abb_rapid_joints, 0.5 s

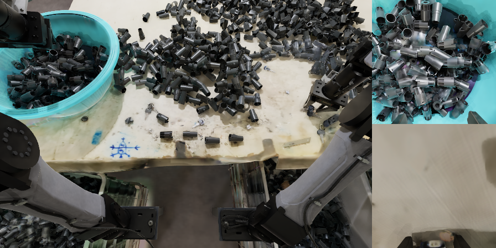R joints -35 136 111 -66 1 -8, 373 -449 18, -1 1 -100, -46 -89 0, 43. L joints 25 107 112 -63 1 19, 423 386 249, 46 21 -86, 14 -98 -17, 59. Camera 52 2 563, 42 1 -91, 1 -100 -1
T_ROB_R: MoveAbsJ [-35.1,135.8,111.3,-65.6,0.9,-7.9], vmax, fine, tool0;
T_ROB_R: g_MoveTo 42.5;
T_ROB_L: MoveAbsJ [24.7,107.3,112.4,-63.5,0.7,18.9], vmax, fine, tool0;
T_ROB_L: g_MoveTo 59.3;

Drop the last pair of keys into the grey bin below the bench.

T_ROB_R: MoveAbsJ [-35.0,135.8,110.7,-64.8,1.1,-7.7], vmax, fine, tool0;
T_ROB_R: g_MoveTo 0.0;
T_ROB_L: g_MoveTo 60.4;
